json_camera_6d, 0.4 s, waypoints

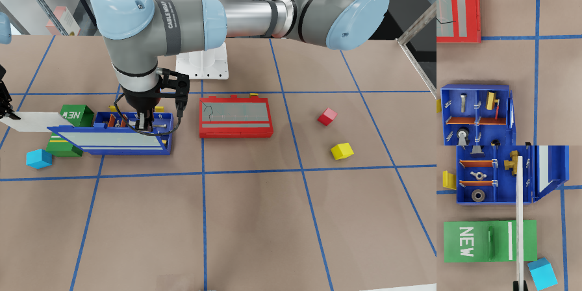R -606 -90 544, -5 41 91, 2 91 -41, 5. L -193 -63 515, -22 41 89, 2 91 -41, 30. Camera 704, 5 -42 -91
{"right": {"position": [-0.606, -0.090, 0.544], "rotation": [0.998, 0.003, 0.056, 0.020, 0.911, -0.413], "gripper": 0.005}, "left": {"position": [-0.193, -0.063, 0.515], "rotation": [0.975, 0.077, 0.207, 0.016, 0.910, -0.413], "gripper": 0.030}}

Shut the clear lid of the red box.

{"right": {"position": [-0.606, -0.090, 0.544], "rotation": [0.998, 0.003, 0.056, 0.020, 0.911, -0.413], "gripper": 0.000}, "left": {"position": [-0.204, -0.049, 0.550], "rotation": [0.975, 0.079, 0.209, 0.015, 0.911, -0.413], "gripper": 0.030}}
